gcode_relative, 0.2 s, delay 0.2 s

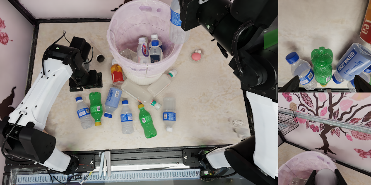R 452 -117 485, 89 36 -28, 38 -92 5, 29. L 331 200 114, -13 -4 -99, 11 -99 3, 85. Camera 155 -2 759, 22 -1 -98, -4 -100 1

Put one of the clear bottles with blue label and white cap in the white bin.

T1 G91 G1 X0.2 Y-0.1 Z-0.3 A0.2 B0.1 C-0.1 S0.0
T2 G91 G1 X-1.3 Y0.2 Z-0.4 A0.0 B0.0 C0.0 S85.3
